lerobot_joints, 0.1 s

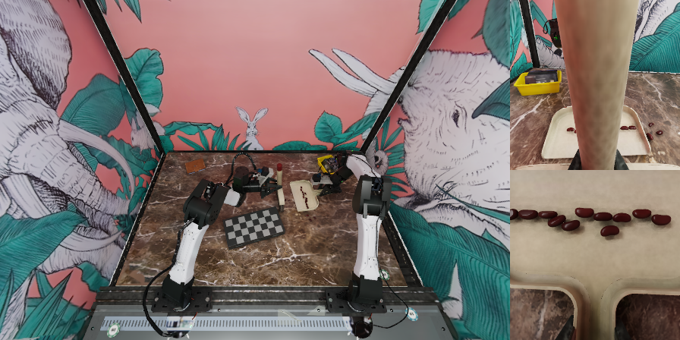R joints -6 145 124 -79 -29 -106, 455 -274 27, -10 50 -86, 99 12 -4, 25. L joints -25 137 77 55 60 3, 434 -59 116, 9 -99 -5, -100 -9 3, 20. Camera -119 53 874, 65 0 -76, 0 -100 0
{"right_j1.pos": -6.2, "right_j2.pos": 145.2, "right_j3.pos": 124.3, "right_j4.pos": -78.8, "right_j5.pos": -29.0, "right_j6.pos": -105.7, "right_grip.pos": 27, "left_j1.pos": -25.3, "left_j2.pos": 136.6, "left_j3.pos": 77.0, "left_j4.pos": 54.6, "left_j5.pos": 59.8, "left_j6.pos": 3.2, "left_grip.pos": 21}

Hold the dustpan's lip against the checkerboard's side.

{"right_j1.pos": -6.6, "right_j2.pos": 146.0, "right_j3.pos": 124.3, "right_j4.pos": -76.7, "right_j5.pos": -28.7, "right_j6.pos": -106.2, "right_grip.pos": 0, "left_j1.pos": -25.1, "left_j2.pos": 137.0, "left_j3.pos": 77.6, "left_j4.pos": 56.8, "left_j5.pos": 59.5, "left_j6.pos": 2.6, "left_grip.pos": 0}
